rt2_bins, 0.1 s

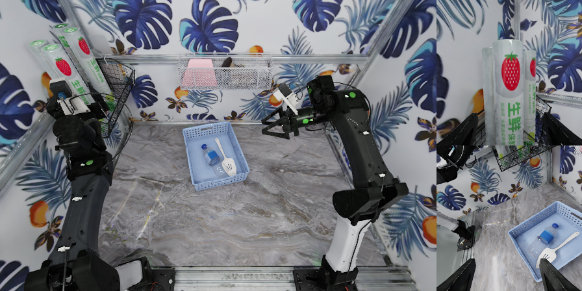R 382 -95 369, 5 92 -38, 92 -19 -35, 73. L 400 456 484, 83 45 33, 48 -88 -1, 76. Camera -56 61 808, 63 0 -78, 0 -100 0

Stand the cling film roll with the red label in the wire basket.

0 128 128 128 128 128 128 55 125 124 130 128 128 127 48
